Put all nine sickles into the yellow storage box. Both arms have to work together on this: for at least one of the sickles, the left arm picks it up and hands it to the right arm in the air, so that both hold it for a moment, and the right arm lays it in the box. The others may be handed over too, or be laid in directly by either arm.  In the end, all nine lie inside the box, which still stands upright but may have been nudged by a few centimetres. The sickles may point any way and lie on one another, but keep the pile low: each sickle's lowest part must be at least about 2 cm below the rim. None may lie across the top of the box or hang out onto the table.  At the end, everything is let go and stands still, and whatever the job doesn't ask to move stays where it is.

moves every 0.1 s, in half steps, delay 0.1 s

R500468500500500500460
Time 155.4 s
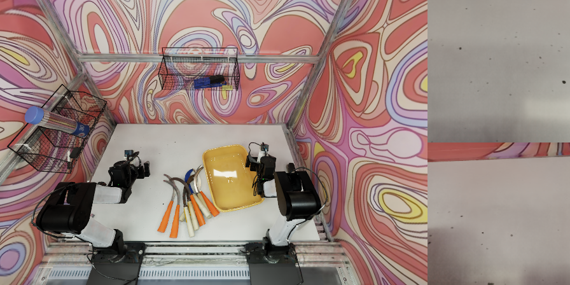C551 R555699391506533594600501493093 L403705382496545589600501504094

R500438500500500500460
R498390499499492498469
R495354503497484495489
R481354487488476491494
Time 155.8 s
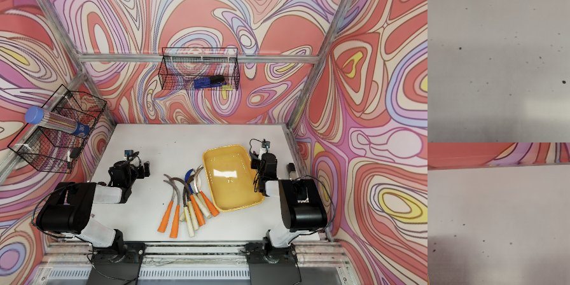C551 R555689391506533594600501494049 L403705382496545589600501504094

R467380467476468488500
R440422439464462486500
R424450420458458485500
R420474413458460485500
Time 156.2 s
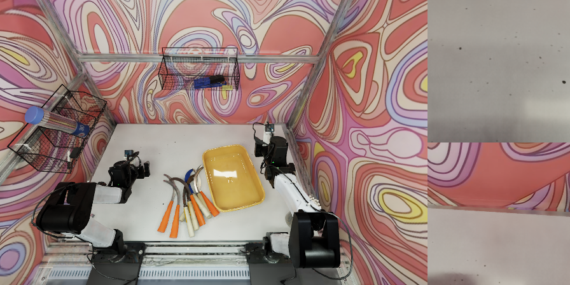C551 R551663388495534594600496507046 L403705382496545589600501504094

R419486414465460484500
R426492418469464485500
R452498440476476488500
R453486442482476489500
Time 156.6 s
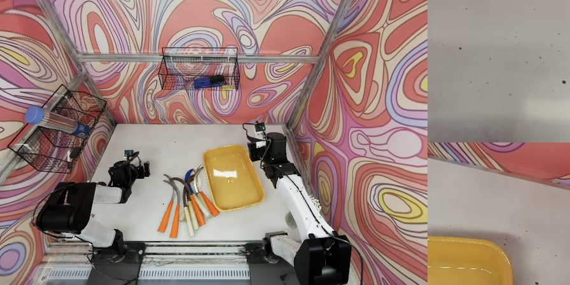C551 R540659376481549585596493526046 L403705382496545589600501504094

R449474441484474490500
R441462435484470490500
R435454431486466490500
R437458425484466490500
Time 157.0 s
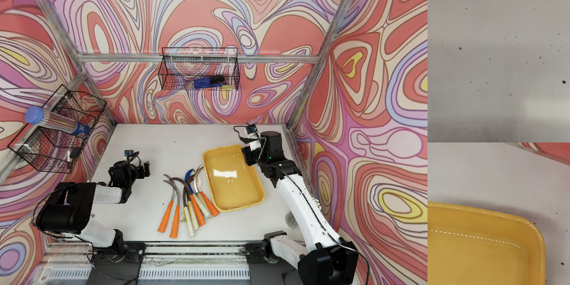C551 R531656369473557577592491539046 L403705382496545589600501504094

R441466426482468489500
R441468424482468489500
R441470424480468489500
R443476427481468487500
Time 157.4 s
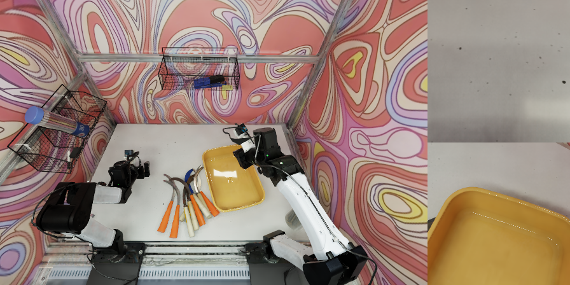C551 R521649359464563568584490554046 L403705382496545589600501504094

R442480429479470486500
R445480427479470486500
R447476428479472486500
R469484446484482490500
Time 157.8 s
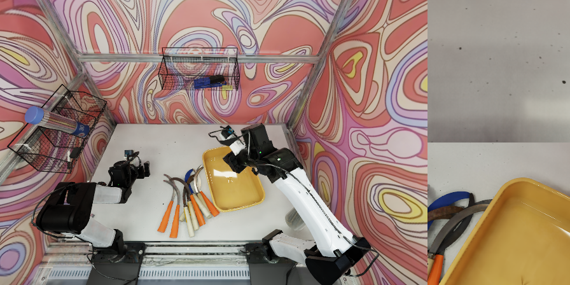C551 R510644349456571555572492569046 L403705382496545589600501504094

R469486446487484488500
R466486441485484488500
R450474433484478490500
R467478452487486493500
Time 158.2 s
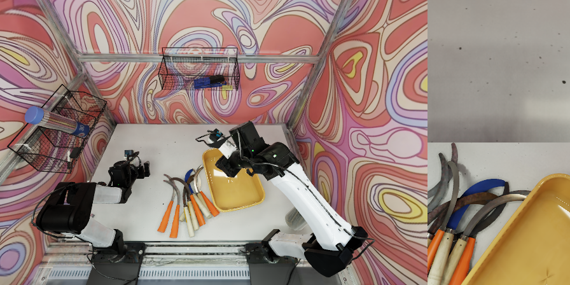C551 R503640340453576545562493578046 L403705382496545589600501504094

R472482451486490492500
R467482446486490490500
R454476438486486490500
R470482451490490491500
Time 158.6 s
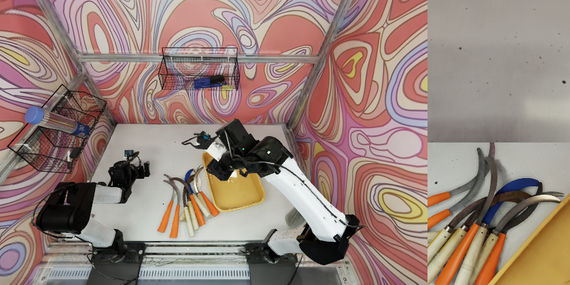C551 R495636333451579535554496584046 L403705382496545589600501504094

R482488460490496491500
R488490466492500492500
R484488467493498494500
R487490472493500494500
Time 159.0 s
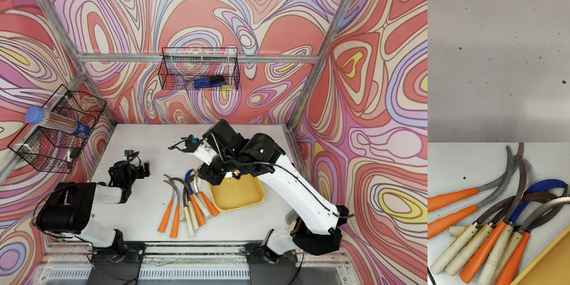C551 R489633326450582529548498588046 L403705382496545589600501504094

R492492477495500495500
R493492481495500495500
R494494484497500495500
R495494486
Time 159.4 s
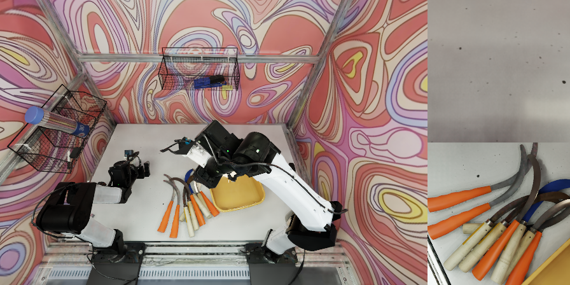C551 R486631323451583526546499589046 L403705382496545589600501504094

R495494486497500495500
R493494486
R496496491
R502500492
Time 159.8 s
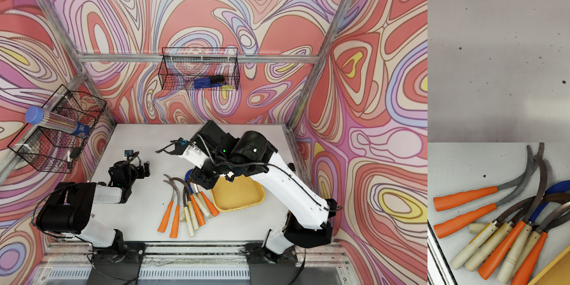C551 R484630321451584525545500589046 L403705382496545589600501504094

R505500497
R504498499
R504496499
R502496499
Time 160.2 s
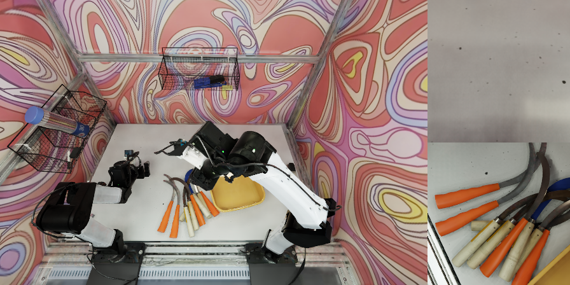C551 R484631320452584524545500589046 L403705382496545589600501504094

hold
hold
hold
hold
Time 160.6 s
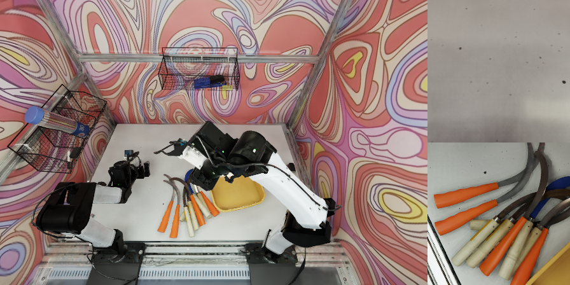C551 R484630320453584525546500589046 L403705382496545589600501504094

hold
hold
R487524501496508499485
R475548502491518496485
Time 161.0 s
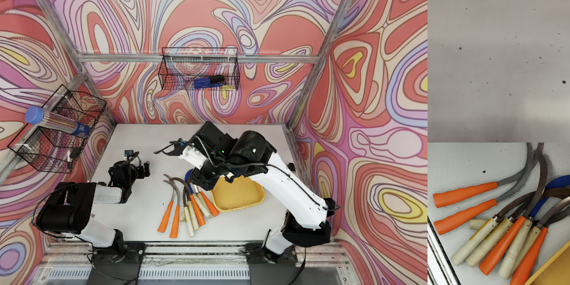C551 R485630320453585525546499589043 L403705382496545589600501504094

R462570504486528492491
R456572509483538493500
R453570514483544493500
R457570515481548493500
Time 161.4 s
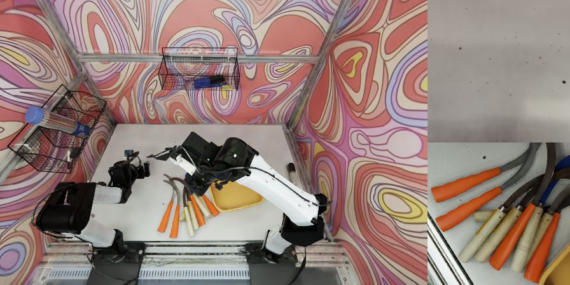C551 R480641319462589523556503583032 L403705382496545589600501504094

R461564514481550493500
R466562512481550493500
R469560508481550493500
R469558506481548493500
